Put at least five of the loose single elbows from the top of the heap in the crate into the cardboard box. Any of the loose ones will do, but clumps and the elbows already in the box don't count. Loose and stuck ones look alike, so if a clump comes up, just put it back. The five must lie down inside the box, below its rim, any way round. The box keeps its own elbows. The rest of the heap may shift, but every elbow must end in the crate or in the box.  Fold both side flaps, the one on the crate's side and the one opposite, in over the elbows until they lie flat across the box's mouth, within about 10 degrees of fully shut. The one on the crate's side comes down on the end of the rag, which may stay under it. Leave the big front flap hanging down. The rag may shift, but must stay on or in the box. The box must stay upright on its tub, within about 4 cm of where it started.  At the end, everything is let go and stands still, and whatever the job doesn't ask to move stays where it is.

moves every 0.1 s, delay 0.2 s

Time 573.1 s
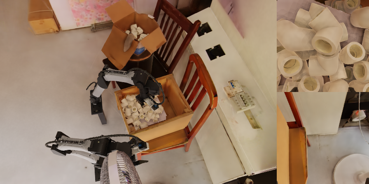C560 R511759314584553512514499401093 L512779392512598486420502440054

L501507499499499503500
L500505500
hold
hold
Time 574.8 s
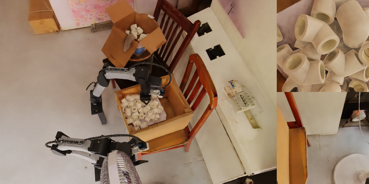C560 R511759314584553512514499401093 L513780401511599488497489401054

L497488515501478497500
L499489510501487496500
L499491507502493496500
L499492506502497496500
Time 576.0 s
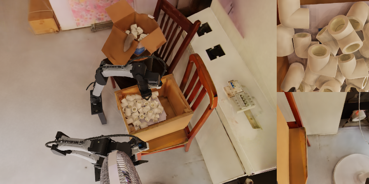C560 R511759314584553512514499401093 L512776406515599493530488405059

L502499499
hold
L500503499
L500503499
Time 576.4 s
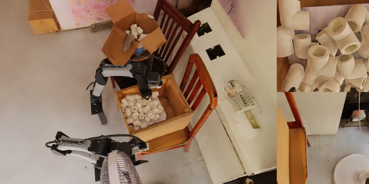C560 R511759314584553512514499401093 L513775407516598493530488405059

L500503499
L500503499
L500503499
L500503499
L500503499
L500503499
L500503499
L500503500
L500503499
L503508499499500499500
L507512498
L509517498
L511515498498500495500
L509518498498500495500
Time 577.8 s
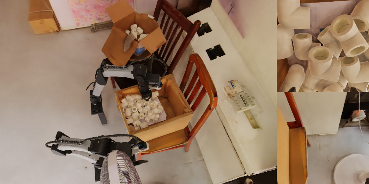C560 R511759314584553512514499401093 L512780407513599493531490405059

L507514498498500495500
L508506498498500493500
L508502498498500492500
L505500498498500493500
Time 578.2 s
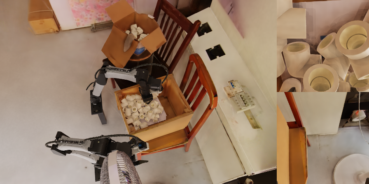C560 R511759314584553512514499401093 L514790406510599494531491405059

L503499498498500495500
L503494498498500495500
L502491499498500495500
L501490499499500496495
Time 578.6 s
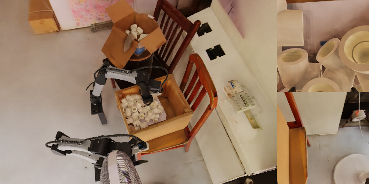C560 R511759314584553512514499401093 L514794406511599494531491405059

L501490499499500496495
L501491499499500496490
L502491500499500496490
L501492501500499497490
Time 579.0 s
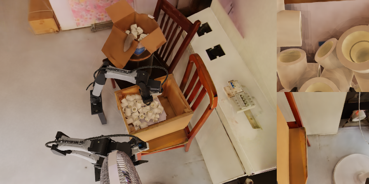C560 R511759314584553512514499401093 L515794406512599493530489405053

L500493502500499498490
L499495502500499498495
L500496501500500499495
L500498501500500500495
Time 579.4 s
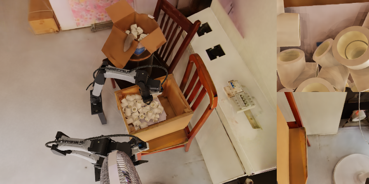C560 R511759314584553512514499401093 L515793406514599492530488405048

L500500501500500500505
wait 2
L498496501501500502500
L495491501501500503500
L495480502501499503500
L495475503502499504500
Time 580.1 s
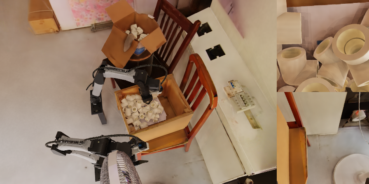C560 R511759314584553512514499401093 L515791406516598492530488405048

L496472506505498502500
L495474509507497500500
L490466515512494494500
L488456519517492487500
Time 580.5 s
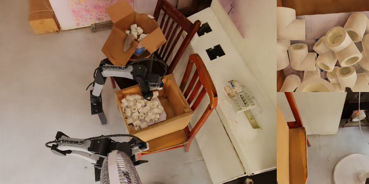C560 R511759314584553512514499401093 L516780406520598493530487405048

L482441526517491480500
L477427529515491474500
L476426540511491474500
L478432547508492477500
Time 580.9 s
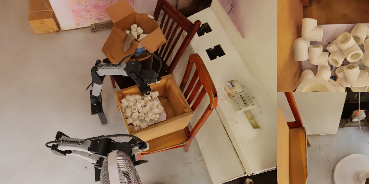C560 R511759314584553512514499401093 L513766412534594508534496406048

L480446556505494481500
L481455561505496485500
L477457559506498485500
L475455552507500484500
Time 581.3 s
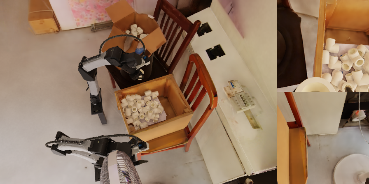C560 R511759314584553512514499401093 L503743428555581519543492410048

L470451545510501482500
L467447542513501481500
L466444542517498481500
L467442544520495481500
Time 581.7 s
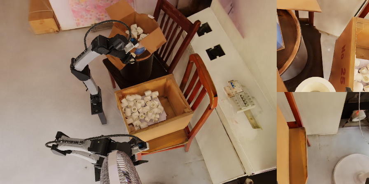C560 R511759314584553512514499401093 L491730449564570530550491414048

L475446553521490483500
L482450562521486485500
L493460567518485489500
L500468568515485491500
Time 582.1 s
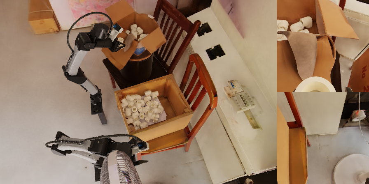C560 R511759314584553512514499401093 L475715466567552553563496423048

L506477559511489494500
L507483550508492495500
L507486534506496495500
L507487522505499496500
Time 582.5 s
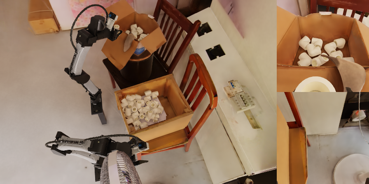C560 R511759314584553512514499401093 L470709487557542571578500437048

L508487512505501496500
L509488508505502496500
L510491507504503497500
L509492506504503497500
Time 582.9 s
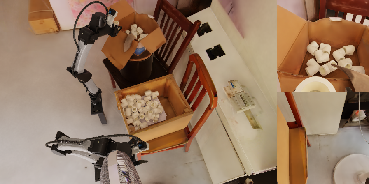C560 R511759314584553512514499401093 L469708492553541574581500441048

L509493506503503498500
L509493506503502498500
L508494505503502498500
L506495504502501498500
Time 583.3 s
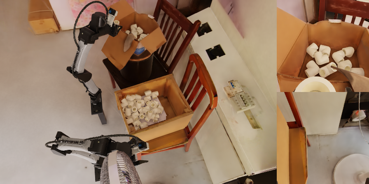C560 R511759314584553512514499401093 L470707493554539574581500441048

L504496502
L502500501
hold
hold
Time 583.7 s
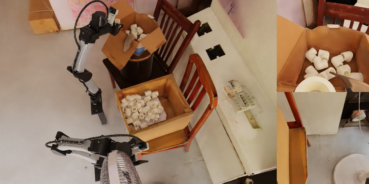C560 R511759314584553512514499401093 L471705494556536575580500440048

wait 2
L504498504501500500500
L507495509502500499500
L514492519504500497500
L519488526506500496500
L525485535508499494500
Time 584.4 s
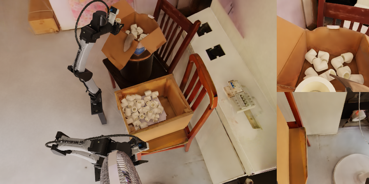C560 R511759314584553512514499401093 L473705496556536575580500440048

L529483543510499493500
L532483550511499492500
L533483554512498491500
L532486555512498491500
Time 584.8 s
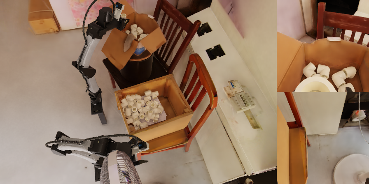C560 R511759314584553512514499401093 L482705507557530576580500440048

L532489555512498491500
L528499550508498494500
L524509545505498497500
L517520535499499501500
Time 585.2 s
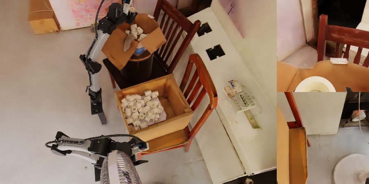C560 R511759314584553512514499401093 L494707525558522579580500441048

L512527527496499504500
L507532518492499506500
L503540511489499509500
L500546506486499511500
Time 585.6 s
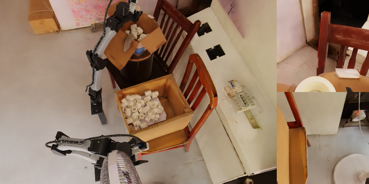C560 R511759314584553512514499401093 L501715537557524579581500441048

L498551503484500513500
L497552501483500513500
L496553499483500513500
L495546498484500512500
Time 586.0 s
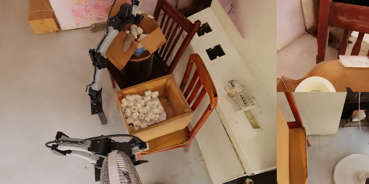C560 R511759314584553512514499401093 L503727539554538575581500441048

L495539498487499510500
L495527498491499507500
L494521497493499506500
L495515499495499504500
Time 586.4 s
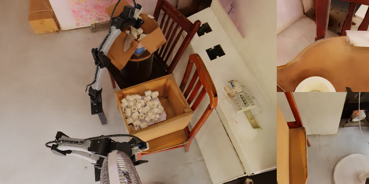C560 R511759314584553512514499401093 L503738539550552569581500441048

L496511499496499503500
L496510500497499503516
L496509500497499503516
L496509500497499503510
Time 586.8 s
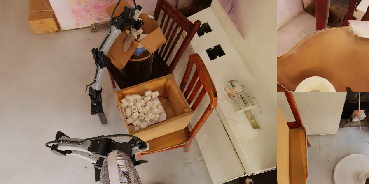C560 R511759314584553512514499401093 L503740539549555568581500441051

L497508501497499502500
L498506501
L498503501
L498500500
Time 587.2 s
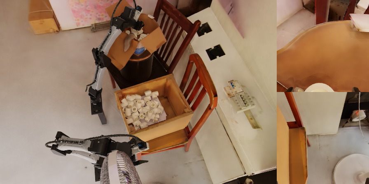C560 R511759314584553512514499401093 L502742539549557566581500441063

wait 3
L501492501503500498500
L502485503505500496500
L502468504511500492500
L503453505516500489500
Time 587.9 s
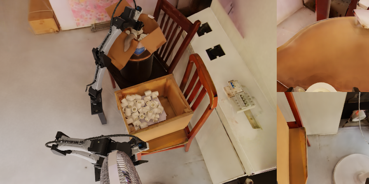C560 R511759314584553512514499401093 L502743539548558566581500441063

L500435502521500485500
L497418498525500482500
L493411490525500481500
L491411484525500482500
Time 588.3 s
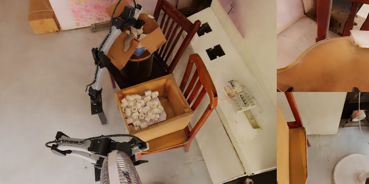C560 R511759314584553512514499401093 L503737541551548571581500441063

L490425469518502486500
L490439457513504490500
L489456436505507496500
L489470420499510501500
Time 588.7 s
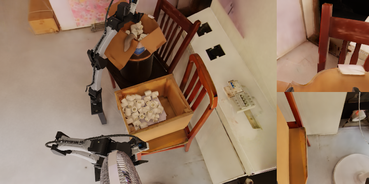C560 R511759314584553512514499401093 L500716537556526578581500441063

L485482409495511505500
L479494407492511507500
L472506411490511509500
L468513415489511511500
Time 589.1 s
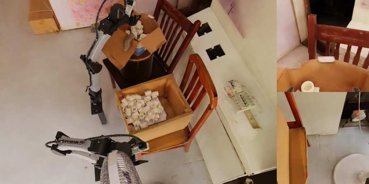C560 R511759314584553512514499401093 L497705518563524574576500435063

L464520419489510511500
L462524419488510511500
L466533421483509510500
L471538424478508509500
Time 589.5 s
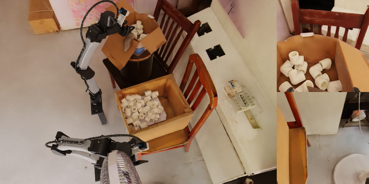C560 R511759314584553512514499401093 L487705487569535563567500426063

L494551435472505510495
L513559445467502511495
L533563454468498513493
L541561459470493513495
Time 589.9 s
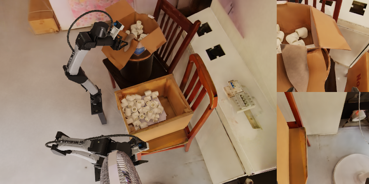C560 R511759314584553512514499401093 L481713461574550545557490418060

L542559457475491514493
L537555455479489513495
L529551449483488513494
L525549446486488513500
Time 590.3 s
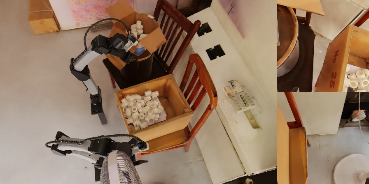C560 R511759314584553512514499401093 L496733445564573525558476422051

L522551442487489514493
L521553440487489515495
L521555440485490516500
L522555441484491517500
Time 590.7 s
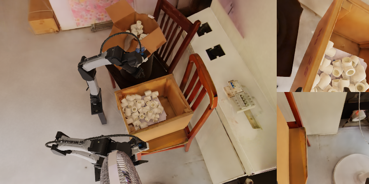C560 R511759314584553512514499401093 L506749425551585515565473428043

L523551448482492516500
L524544453481494514500
L519532464484495510500
L515522472487496507500
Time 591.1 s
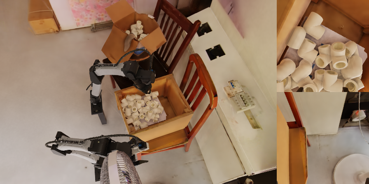C560 R511759314584553512514499401093 L515768408533594505574477437042

L508513482491497505500
L505507488494498503500
L501504492497499502500
L499502494
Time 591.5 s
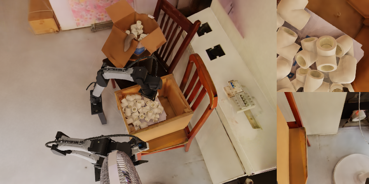C560 R511759314584553512514499401093 L521776401526596494578475442042

L498502496
L498502496
L498502496
L497502497
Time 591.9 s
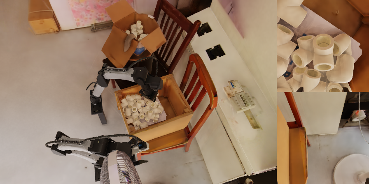C560 R511759314584553512514499401093 L522776400526596493578475443042

L497502497
L498502499
L498501499
L498501499
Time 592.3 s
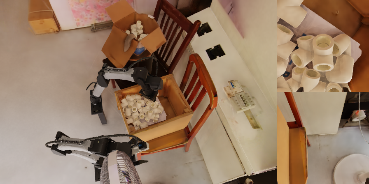C560 R511759314584553512514499401093 L522776400526596493579474444042

L499500499
L499500499
hold
hold
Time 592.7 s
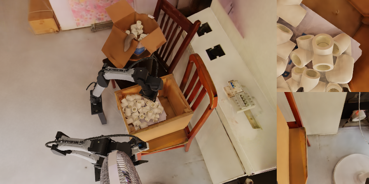C560 R511759314584553512514499401093 L522776399526596493579475444042

hold
L503504499
L507509497499500498500
L509516496
L510522496
L511518496499500497500
L511513496499500495500
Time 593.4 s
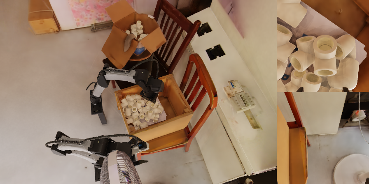C560 R511759314584553512514499401093 L522781399523597493579477444042

L510511497499500495500
L508513497499500496500
L507509499499500496500
L505506499499500497500
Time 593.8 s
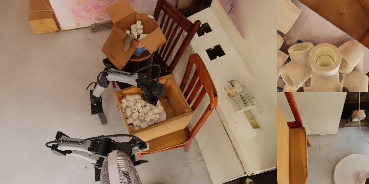C560 R511759314584553512514499401093 L524789398522597493579478443042

L503501500499500497500
hold
L500498501500500498495
L499498501500500498495
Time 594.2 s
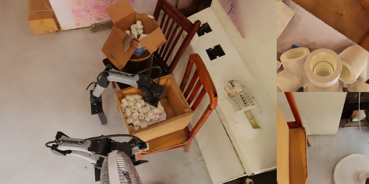C560 R511759314584553512514499401093 L526791397523597493579477444042

L499497501500500498490
L499496502500500498490
L499494502500500498490
L499494502500499499490
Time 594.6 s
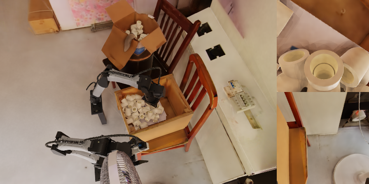C560 R511759314584553512514499401093 L526793397523597493579477444034

L499495502500499499495
L500497501500500499495
L500498501500500500495
L500499501500500500505
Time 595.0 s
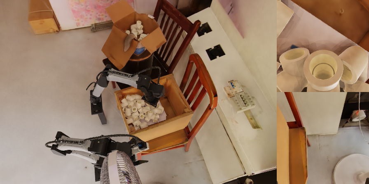C560 R511759314584553512514499401093 L526791397525597492579475444032

hold
hold
L497496501501500502500
L493491502501500503500
L493480503502500503500
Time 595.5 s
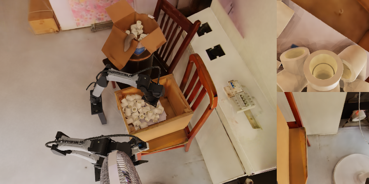C560 R511759314584553512514499401093 L525791397525597492579475444032

L493475504503500502500
L493471508508501500500
L492475513513501499500
L488469519523504494500
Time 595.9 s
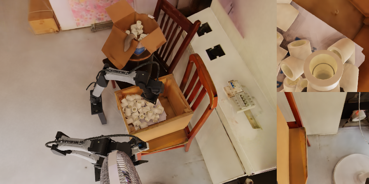C560 R511759314584553512514499401093 L524781398528596493578473444032

L486461523531506489500
L482448529534509485500
L479432535534510481500
L479429547527509482500
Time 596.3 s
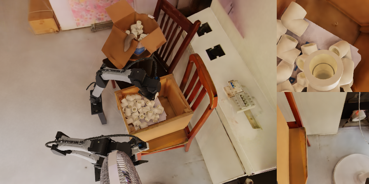C560 R511759314584553512514499401093 L521771401535593509574479436032

L481436555521508485500
L483449563514507490500
L485459568510506493500
L482463567509507494500
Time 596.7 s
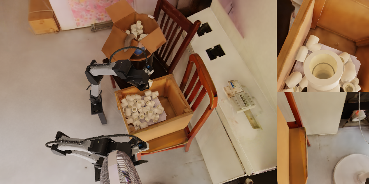C560 R511759314584553512514499401093 L512749413553581524564481425032

L479464560508509494500
L473462553509511492500
L470460549511511491500
L466456543515512489500
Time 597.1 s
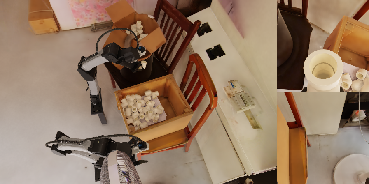C560 R511759314584553512514499401093 L503736437558575531563482424032

L464454539518512488500
L464451539522508487500
L465448542526504487500
L474449552527497488500
